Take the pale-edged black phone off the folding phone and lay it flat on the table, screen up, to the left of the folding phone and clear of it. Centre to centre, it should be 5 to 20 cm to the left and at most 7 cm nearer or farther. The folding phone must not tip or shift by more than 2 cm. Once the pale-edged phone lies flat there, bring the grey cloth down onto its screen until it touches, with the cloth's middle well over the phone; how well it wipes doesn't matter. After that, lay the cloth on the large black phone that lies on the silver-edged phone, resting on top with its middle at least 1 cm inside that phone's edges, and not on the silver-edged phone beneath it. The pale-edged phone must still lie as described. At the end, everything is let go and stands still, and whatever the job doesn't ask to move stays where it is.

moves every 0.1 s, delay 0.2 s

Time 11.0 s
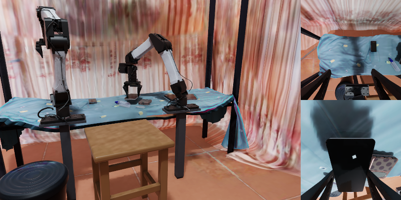C514 R473585600501600499598499483074 L362517559483587546594501533095

R501502500
R501502500
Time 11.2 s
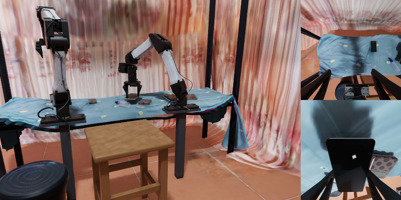C514 R473584600501600499598499483074 L362517559483587546594501533095

R502509500
R502515499
R502518499
R503520498
R503520498
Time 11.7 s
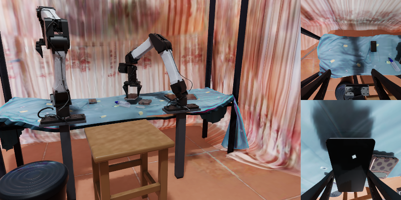C514 R473585600501600499598499483074 L362517559483587546594501533095

R502518499
R502515499
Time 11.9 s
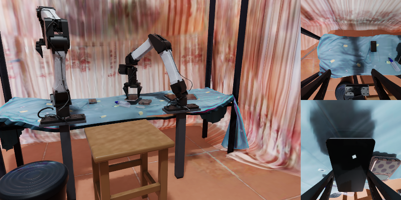C514 R473587600501600499598499483074 L362517559483587546594501533095

R502514499
R502514499
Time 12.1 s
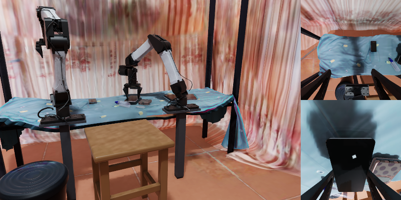C514 R473589600501600499598499483074 L362517559483587546594501533095

R503514499
R503515498
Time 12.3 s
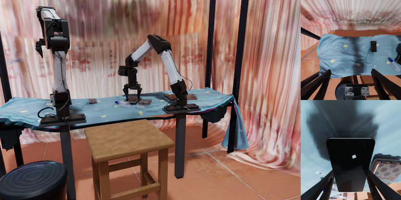C514 R473589600501600499598499483074 L362517559483587546594501533095

R504513498
R503511498
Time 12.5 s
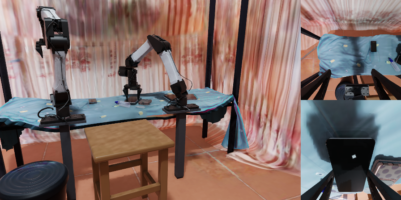C514 R473590600501600499598499483074 L362517559483587546594501533095

R503509498
R503509498
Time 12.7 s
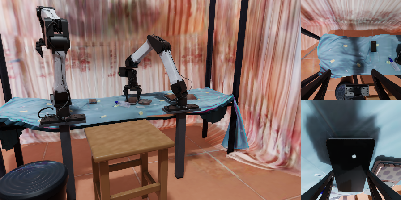C514 R473591600501600499598499483074 L362517559483587546594501533095

R504509498
R504509498
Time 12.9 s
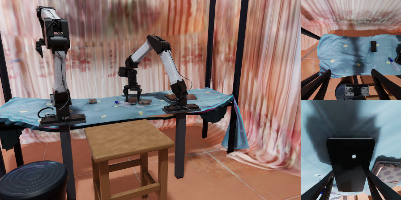C514 R473591600501600500598499483074 L362517559483587546594501533095

R504507498
R502504499
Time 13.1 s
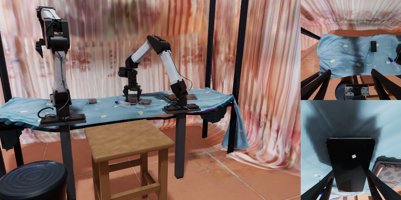C514 R473592600501600499598499483074 L362517559483587546594501533095

hold
hold
